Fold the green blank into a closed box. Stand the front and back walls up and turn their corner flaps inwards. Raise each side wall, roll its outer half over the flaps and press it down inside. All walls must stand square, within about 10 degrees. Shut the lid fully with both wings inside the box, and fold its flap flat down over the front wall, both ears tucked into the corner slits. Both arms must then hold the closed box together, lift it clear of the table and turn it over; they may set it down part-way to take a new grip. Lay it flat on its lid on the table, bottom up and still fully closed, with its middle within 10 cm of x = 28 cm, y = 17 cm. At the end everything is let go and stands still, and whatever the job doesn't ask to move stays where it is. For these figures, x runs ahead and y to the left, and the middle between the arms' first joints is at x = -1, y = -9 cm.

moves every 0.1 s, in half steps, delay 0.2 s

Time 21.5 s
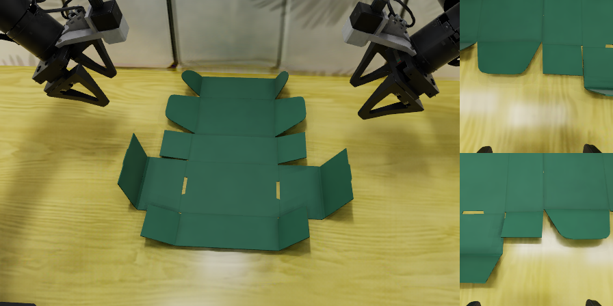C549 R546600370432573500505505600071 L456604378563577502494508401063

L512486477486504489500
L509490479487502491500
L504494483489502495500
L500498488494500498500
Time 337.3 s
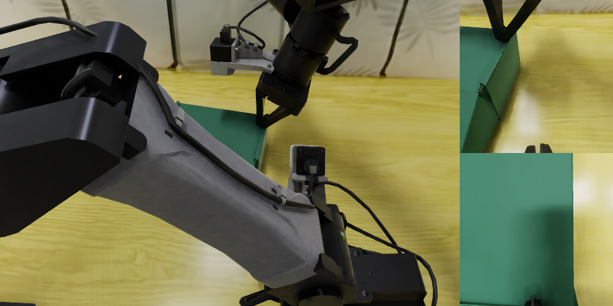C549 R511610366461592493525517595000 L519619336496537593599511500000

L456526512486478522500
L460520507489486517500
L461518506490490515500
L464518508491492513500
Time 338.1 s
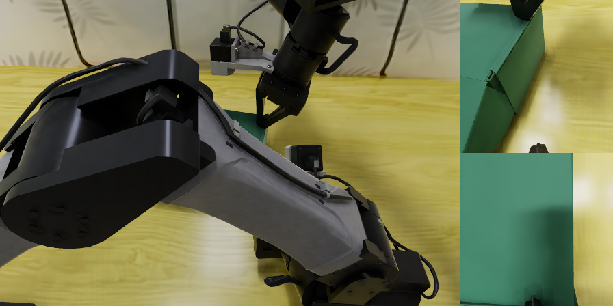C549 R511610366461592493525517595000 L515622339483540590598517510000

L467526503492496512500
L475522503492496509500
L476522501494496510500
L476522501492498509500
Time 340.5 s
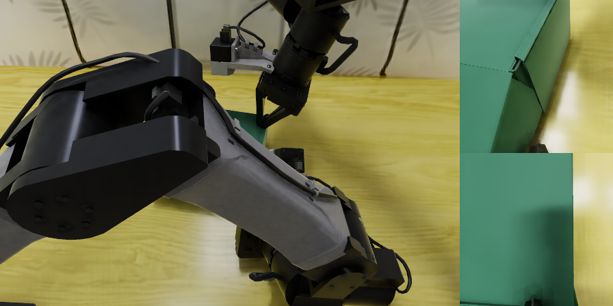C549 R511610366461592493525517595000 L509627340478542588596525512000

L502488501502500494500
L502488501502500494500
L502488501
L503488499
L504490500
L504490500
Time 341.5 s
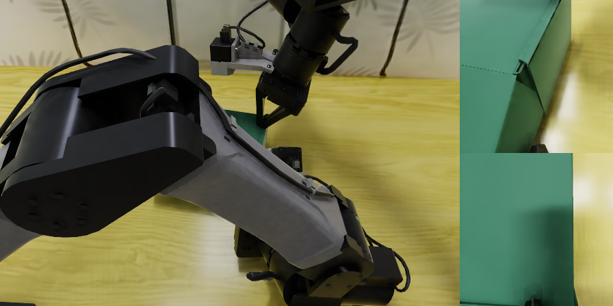C549 R511610366461592493525517595000 L509626340479542588597523512000

hold
hold
hold
L500498500
L499498502
L497500501
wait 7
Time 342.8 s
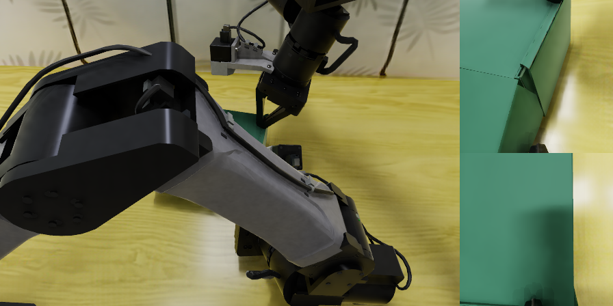C549 R511610366461592493525517595000 L509625340479542588597523512000

hold
hold
L499500502
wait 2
L499498502
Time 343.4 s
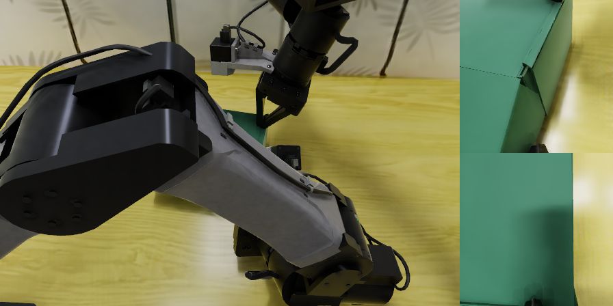C549 R511610366461592493525517595000 L508625340479542588597523512000

hold
hold
hold
hold
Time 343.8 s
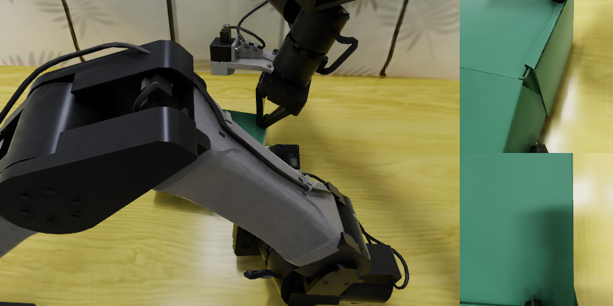C549 R511610366461592493525517595000 L508625340479542588597523512000

hold
hold
L497500501
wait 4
L500500500
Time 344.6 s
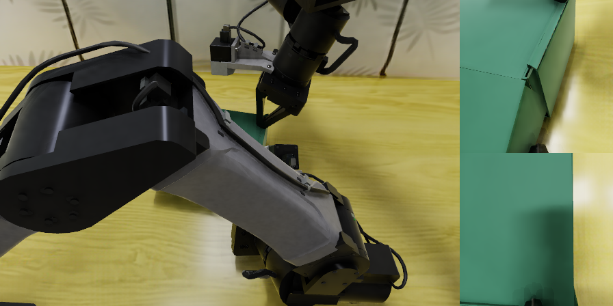C549 R511610366461592493525517595000 L508625340479542588597523512000

hold
L498500499
L497500501
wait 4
L508498498
L517496496
L521472485501502498500
L526448474499506497500
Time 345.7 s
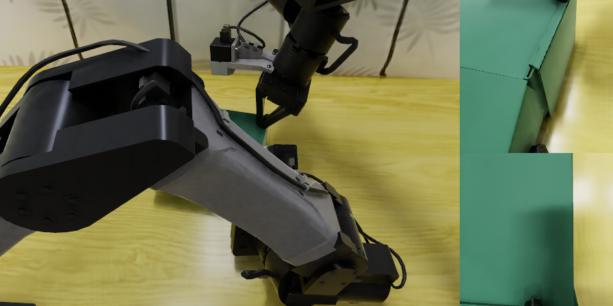C549 R511610366461592493525517595000 L508625340479543588597522512000

L506436466496512495500
L489424462496520488500
L473448471494524487500
L475482484494524484500
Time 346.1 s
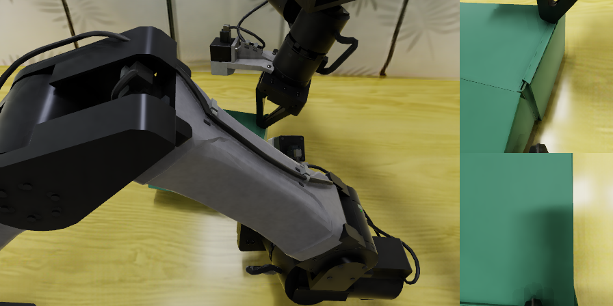C549 R511610366461592493525517595000 L507615338486543589598517507000

L485514493492524483500
L493526496492524483500
L509520494490520482500
L525514497492514483500
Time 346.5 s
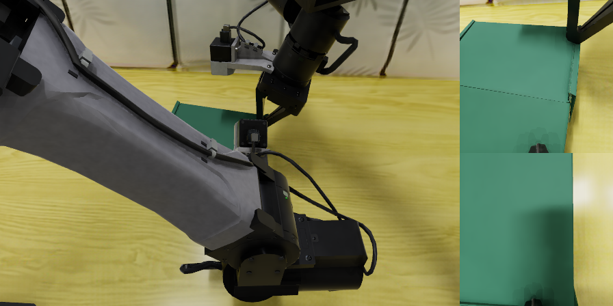C549 R511610366461592493525517595000 L499614337496545589599514497000

L533514500493508486500
L526520500494506491500
L518524497494504494500
L512526496495504497500
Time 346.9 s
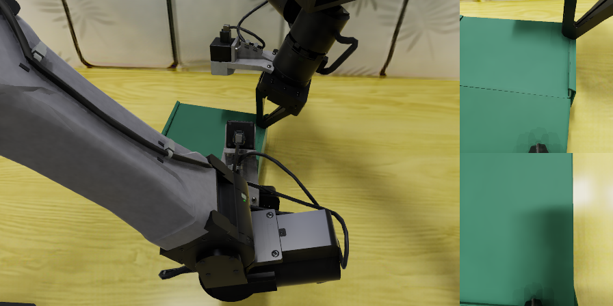C549 R511610366461592493525517595000 L501614338504546589599508492000

L511526498494502498500
L510528499494502498500
L508530498494502498500
L508532498493502500500
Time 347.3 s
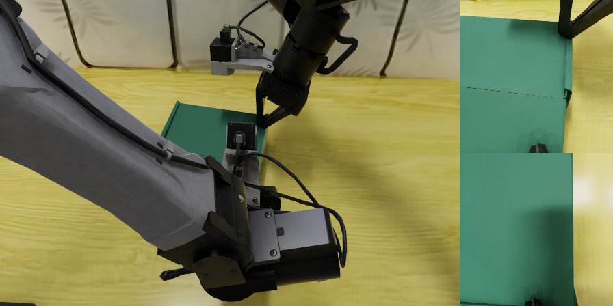C549 R511610366461592493525517595000 L501614338504546589599507491000

L508534498494502501500
L510536499494502501500
L507538500494502501500
L506540499493502503500
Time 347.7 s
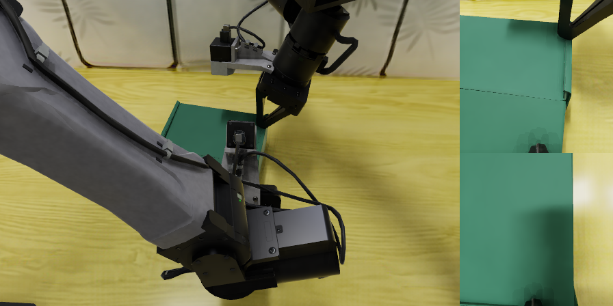C549 R511610366461592493525517595000 L502614338505546589599506491000

L505540496495502504500
L505538496494502506500
L505538496494502506500
L505538496494502506500
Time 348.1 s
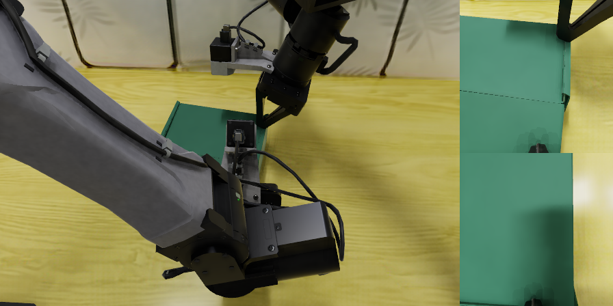C549 R511610366461592493525517595000 L502615339505545589600505491000

L503538495494502506500
L503532495493502503500
L505526496493502503500
L505526496492502502500
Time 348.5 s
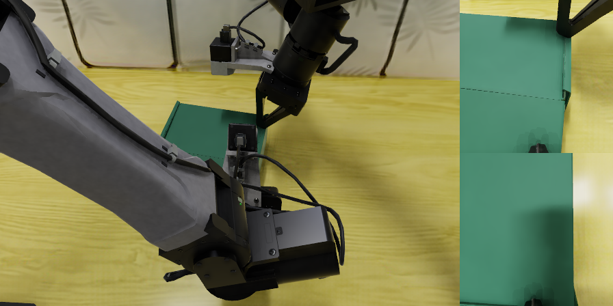C549 R511610366461592493525517595000 L502616339505545589599506491000

L505526496492502502500
L505526496492502502500
L505526496493500500500
L505526496493500500500
L505526496493500500500
L505526496492502502500
L505526496492502502500
L505526496490500501500
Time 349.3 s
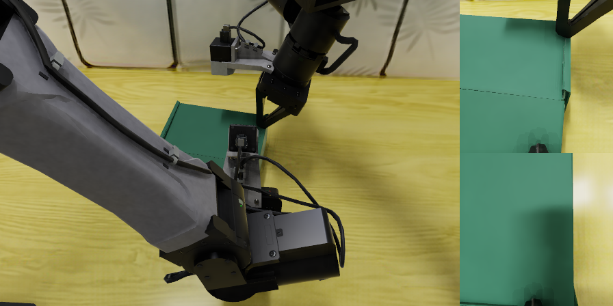C549 R511610366461592493525517595000 L502616339505544590599507491000

L504518493490500501500
L504510491491500499500
L503502488490502501500
L504494486491500499500
L491476485491500499514
L476460482491500499508
L459458490481506493512
L445456500475512484505
L442464505469518478514
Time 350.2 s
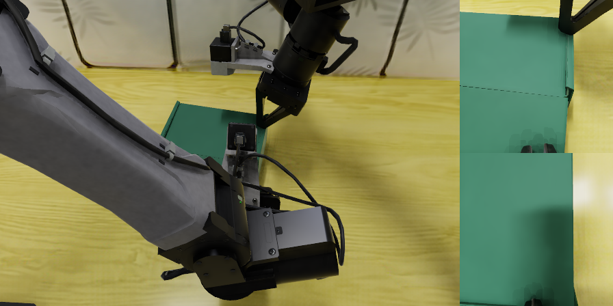C549 R511610366461592493525517595000 L498614338506550586599507490012

L456468512466520471510
L470470509466524468515
L475470505465528466510
L480478506465530466513
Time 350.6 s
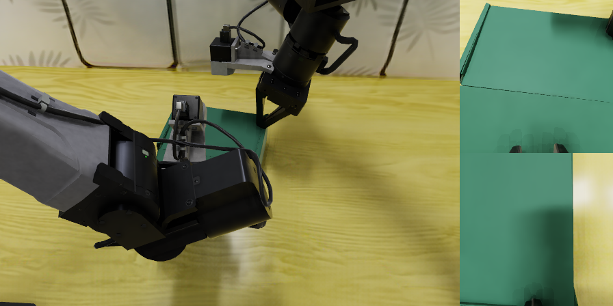C549 R511610366461592493525517595000 L484611341515563576599495485031

L484486506465532466508
L488492507465534466512
L490494505464536463509
L492488505467538459513
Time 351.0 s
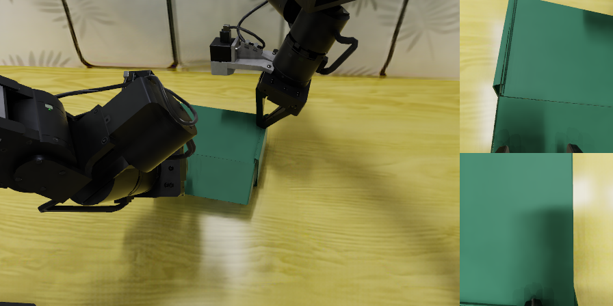C549 R511610366461592493525517595000 L476612345526573563597481482045

L496484502468540458508
L514476493479536465500
L533482490484536466500
L541492488485534469500
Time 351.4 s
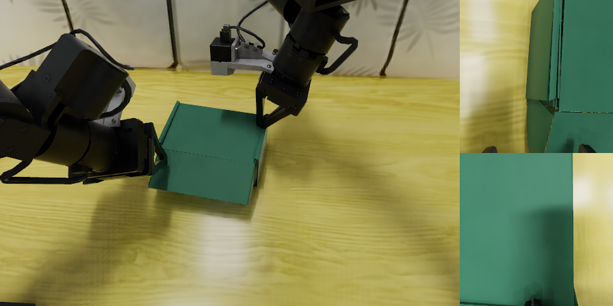C549 R511610366461592493525517595000 L468615348541579545591464481057

L535492494490526475500
L532496502492522476500
L536490504495520475500
L531490511495518475500
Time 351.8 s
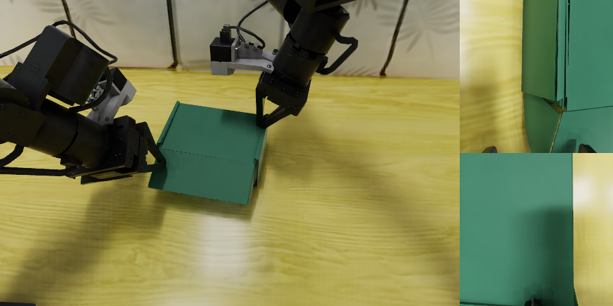C549 R511610366461592493525517595000 L470618347549580534587456477057

L530484509498516477500
L537476509504514479500
L542476508508512484500
L540476509510510485500
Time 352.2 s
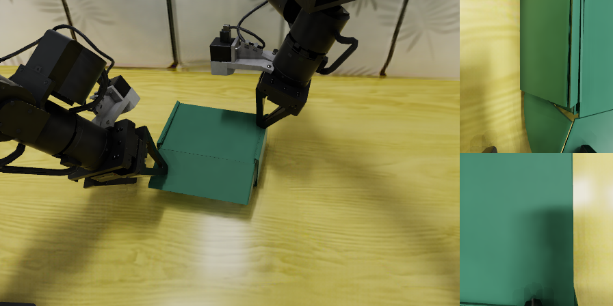C549 R511610366461592493525517595000 L470621347555579527584450478057

L538480510509508487500
L541484510509506487500
L538484510508506488500
L535484508508506488500
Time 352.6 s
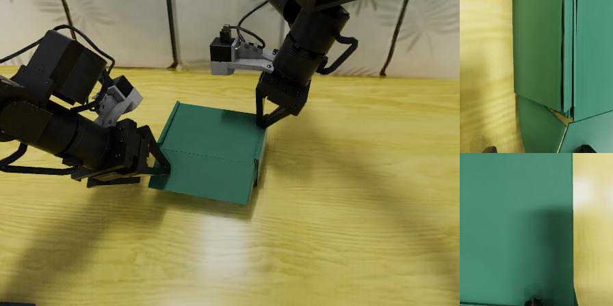C549 R511610366461592493525517595000 L472621347556578527583449477057

L531484508506504490500
L528484508505504492500
L526484507505502492500
L526484507505502492500
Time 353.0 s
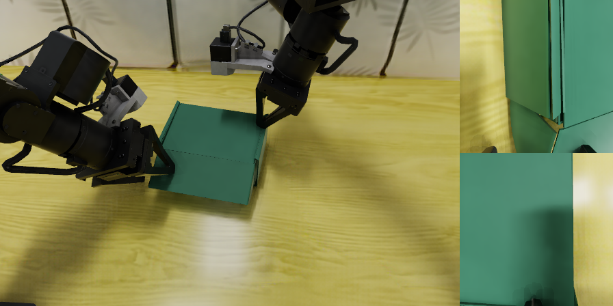C549 R511610366461592493525517595000 L473621348557577527582448475057

L525484506505502492500
L523484508505502492500
L522484507505502492500
L519484507504502493500
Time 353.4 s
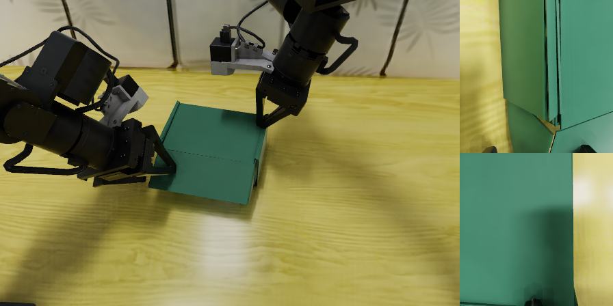C549 R511610366461592493525517595000 L474621348558577527581448474057

L515484507503502495500
L509486508
L506486509
L507486507
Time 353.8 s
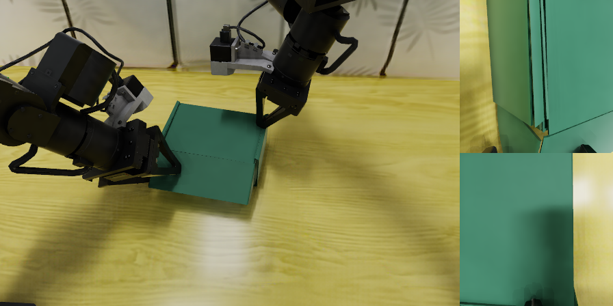C549 R511610366461592494525517595000 L475621348559576527580447474057

L504490505
L503492502
L500496500
hold
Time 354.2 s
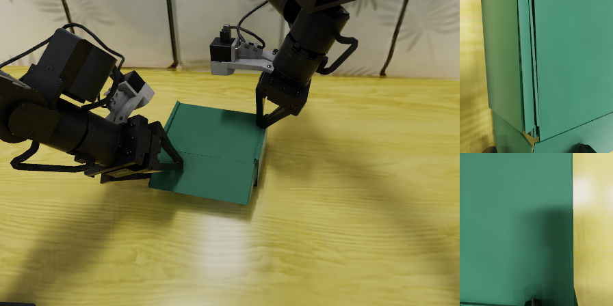C549 R511610366461592494525517595000 L476620349560575528580446473057

hold
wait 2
L501498498
L504498498
L504496498
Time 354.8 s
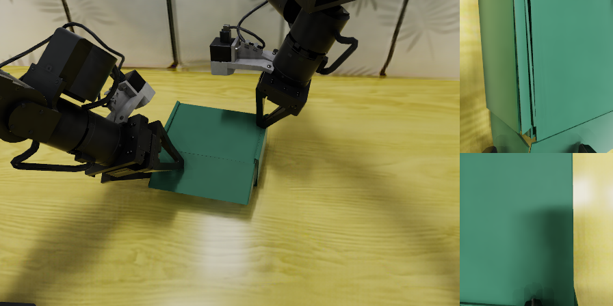C549 R511610366461592494525517595000 L476620349560575527580446473057

L504498498
hold
L502500497
L502500497
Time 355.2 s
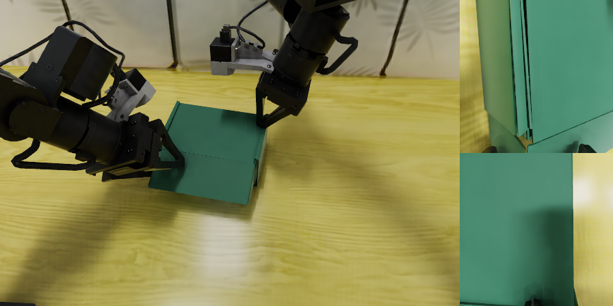C549 R511610366461592494525517595000 L477619349561575527579446472057

L502500497
hold
hold
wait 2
L494500501
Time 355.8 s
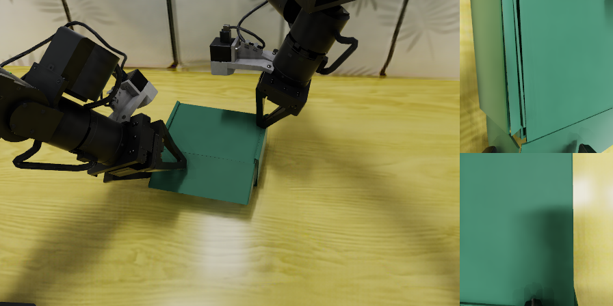C549 R511610366461592494525517595000 L477619348561575527579445472057

L491500503
L489502498
L487504494
L487506487
L484512485
L482520484
L482528484497498505500
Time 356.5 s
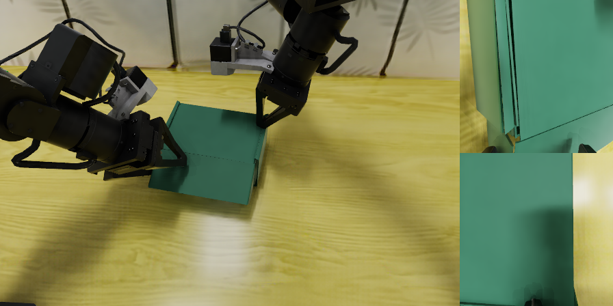C549 R511610366461592494525517595000 L478617349562573529578445471057

L481532485497498505500
L483532489
L485530493
L489528495
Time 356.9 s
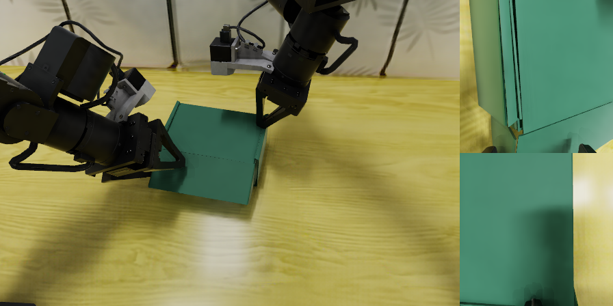C549 R511610366461592494525517595000 L477619348562574528579445472057

L489530495
L489534495
L487538494
L487540494497498505500
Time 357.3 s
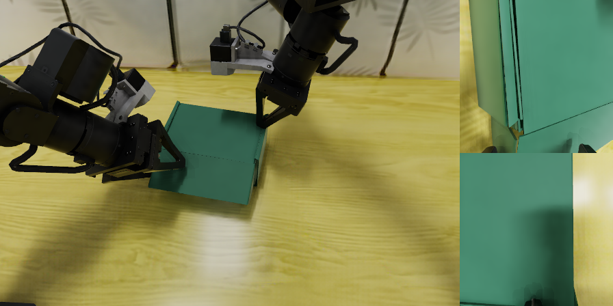C549 R511610366461592494525517595000 L477619348562573529578445471057

L485536493497498505500
L487532494
L485530493
L485530493497498505500
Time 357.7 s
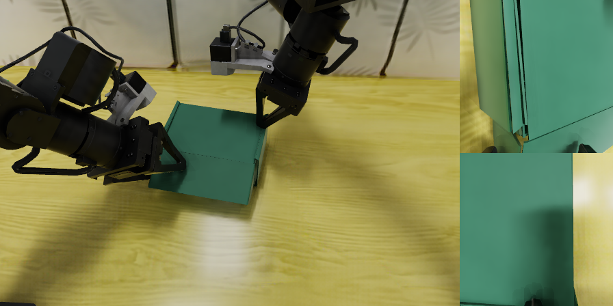C549 R511610366461592494525517595000 L477620348562573529578445471057

L484532492497498505500
L487526494497498505500
L492514497
L496504502
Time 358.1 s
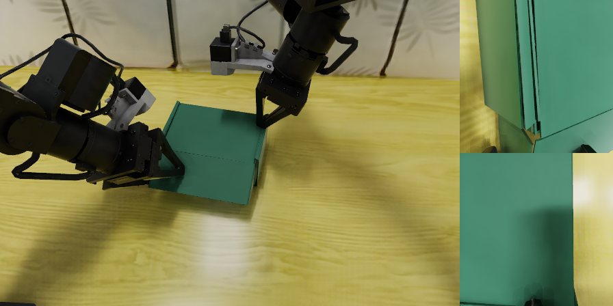C549 R511610366461592494525517595000 L476623347561574527579445472057

hold
hold
hold
hold
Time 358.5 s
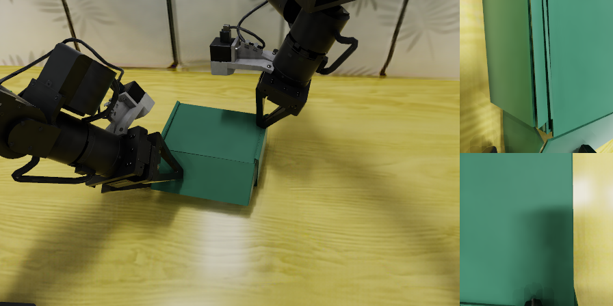C549 R511610366461592494525517595000 L476623347561574528579446472057

L495486492
L491472485
L490462479506500499493
L491456473511500498493
L492464469516500498486
L494470465514500500489
L511482472517500499476
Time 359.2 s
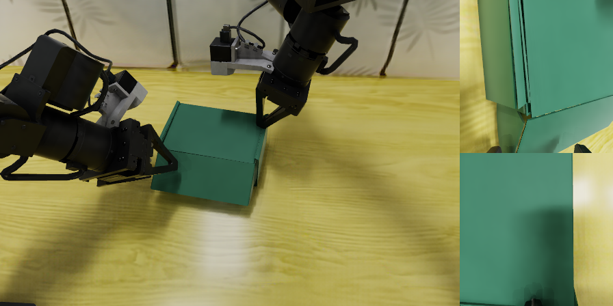C549 R511610366461592494525517595000 L475616345563570535578446467043

L527492477520498499481
L540500483524498496476
L547494494530494491485
L561494516532492487487
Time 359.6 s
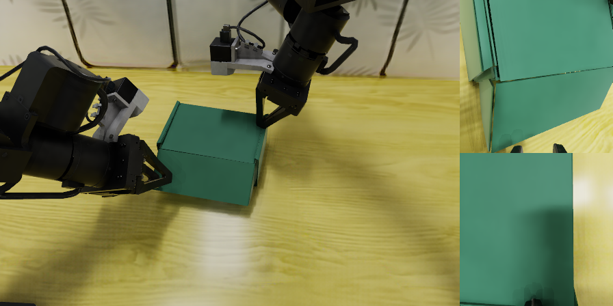C549 R511610366461592494525517595000 L479617339563568538577451459009

L568496527530492486495
L562488533527490484500
L545476534521492482500
L533468531516492482500
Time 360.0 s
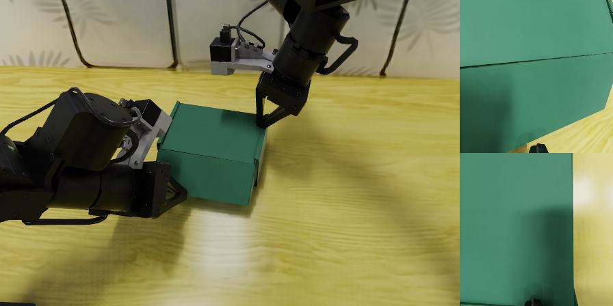C549 R511610366461592494525517595000 L485623339562565544578456455000

L524476530511494483500
L520488525508496488500
L516494522506498490500
L514492523504498491500
